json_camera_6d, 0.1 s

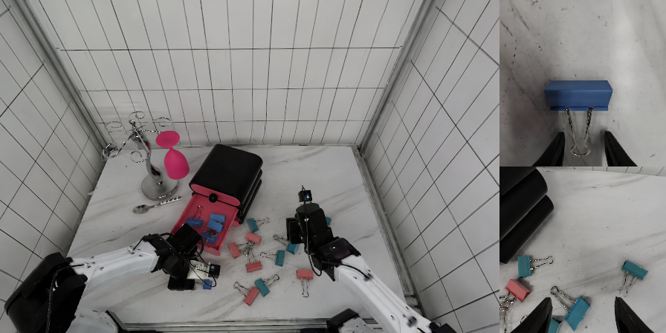R 156 168 846, -7 -14 99, 99 -9 6, 60. L -177 358 859, 24 64 73, -6 76 -65, 40. Camera 901, 0 -65 -76
{"right": {"position": [0.156, 0.168, 0.846], "rotation": [-0.080, -0.986, -0.149, 0.994, -0.089, 0.057], "gripper": 0.060}, "left": {"position": [-0.177, 0.358, 0.859], "rotation": [0.970, -0.111, -0.218, -0.060, 0.758, -0.650], "gripper": 0.040}}

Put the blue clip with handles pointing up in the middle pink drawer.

{"right": {"position": [0.156, 0.168, 0.846], "rotation": [-0.080, -0.986, -0.148, 0.994, -0.089, 0.057], "gripper": 0.059}, "left": {"position": [-0.176, 0.363, 0.868], "rotation": [0.972, -0.099, -0.214, -0.065, 0.760, -0.646], "gripper": 0.040}}
